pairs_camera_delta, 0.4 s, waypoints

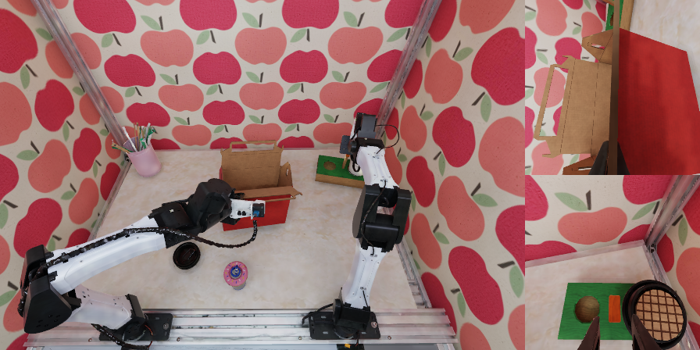R 340 -112 953, 17 -14 98, 98 15 -15, 27. L -63 63 742, 45 -23 86, 1 97 25, 3. Camera 861, -2 -65 -76

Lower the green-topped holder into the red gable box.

R: position x=+5 y=-5 z=+8 rotation rx=+1.5 ry=+1.3 rz=+0.7 grip=+1 | L: position x=+10 y=-3 z=-25 rotation rx=+20.9 ry=+2.4 rz=+0.8 grip=-3
